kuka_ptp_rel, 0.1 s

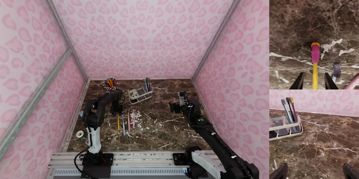R joints 9 54 38 -11 -1 -1, 327 -243 204, 86 18 -48, 20 -98 0, 92. L joints -16 117 82 -65 4 -22, 317 199 25, -19 -2 -98, 11 -99 0, 35. Camera -112 51 889, 63 0 -77, 0 -100 -1

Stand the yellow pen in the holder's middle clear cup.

R: GRIP(92.4)
L: PTP_REL {A1 0.00, A2 0.19, A3 -0.35, A4 0.56, A5 0.00, A6 0.00}
L: GRIP(34.1)
